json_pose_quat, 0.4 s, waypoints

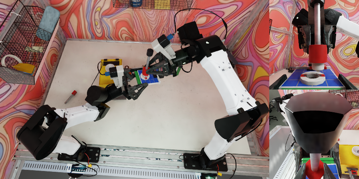R 266 -2 369, -29 92 -25, 95 25 -16, 25. L 261 17 319, 32 -86 40, -95 -28 15, 78. Camera -87 24 853, 48 3 -88, 6 -100 0
{"right": {"position": [0.266, -0.002, 0.369], "rotation": [0.521, -0.520, -0.596, -0.321], "gripper": 0.025}, "left": {"position": [0.261, 0.017, 0.319], "rotation": [0.533, 0.476, -0.276, 0.643], "gripper": 0.078}}

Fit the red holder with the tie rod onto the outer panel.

{"right": {"position": [0.267, -0.003, 0.368], "rotation": [0.517, -0.521, -0.595, -0.327], "gripper": 0.000}, "left": {"position": [0.256, 0.014, 0.317], "rotation": [0.542, 0.478, -0.288, 0.629], "gripper": 0.036}}
